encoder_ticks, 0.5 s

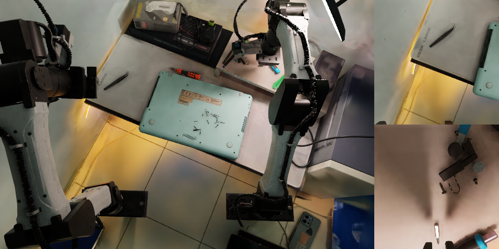R joints -1 135 128 -80 0 -89, 471 -239 98, 5 0 -100, 100 -3 5, 11. L joints 13 76 98 -85 6 12, 269 275 313, 46 0 -89, 0 -100 0, 94. Camera -15 10 892, 31 0 -95, 3 -100 1
2036,3589,3505,1142,2047,1033,11,2199,2914,3161,1084,2117,2181,94

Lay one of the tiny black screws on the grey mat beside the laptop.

2127,3415,3291,1188,2046,1417,10,2199,2914,3161,1084,2117,2181,94
